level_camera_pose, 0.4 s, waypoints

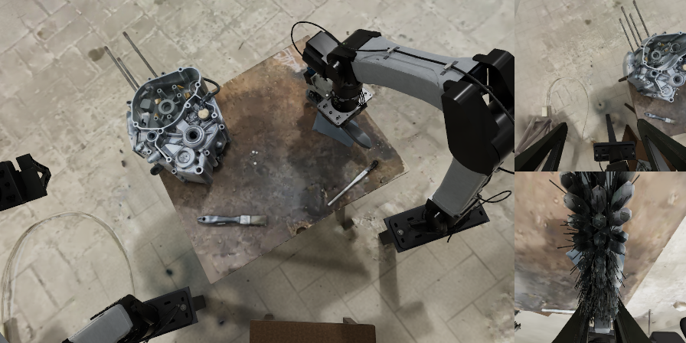R 120 793 339, 5 100 -5, 76 0 65, 28. L -454 545 143, -13 90 41, 96 0 30, 92. Camera 843, -9 96 27, 100 10 0
R530698335505600495576500565028 L387636286487590541596500530092

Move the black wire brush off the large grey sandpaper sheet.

R528693337501600499576500566000
